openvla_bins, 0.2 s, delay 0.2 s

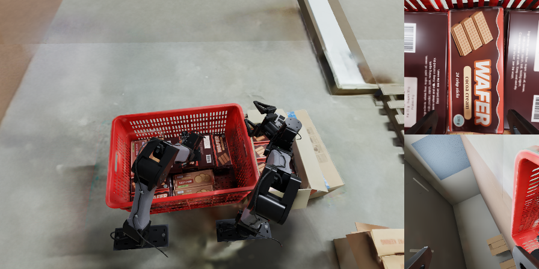R 200 -88 919, -54 -68 50, -26 70 66, 91. L -73 105 1163, -4 10 99, 99 -12 5, 81. Camera 1294, -1 -47 -88

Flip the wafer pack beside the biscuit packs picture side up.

128 128 128 128 128 128 255 111 131 126 127 128 127 221
